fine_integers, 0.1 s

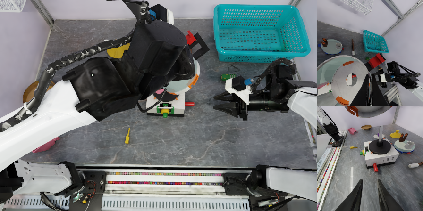R 248 -176 128, 15 90 -42, 98 -20 -8, 30. L 286 -53 326, 69 -52 -50, -22 -81 55, 7. Camera 5 -2 693, 38 3 -92, 1 -100 -3
24824,-17594,12820,-17087,-13276,-10182,3029,28632,-5305,32603,22862,421,10439,667

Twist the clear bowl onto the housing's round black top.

24690,-17766,12216,-17328,-13421,-10136,3078,31161,-5668,29421,25822,-1022,11322,0
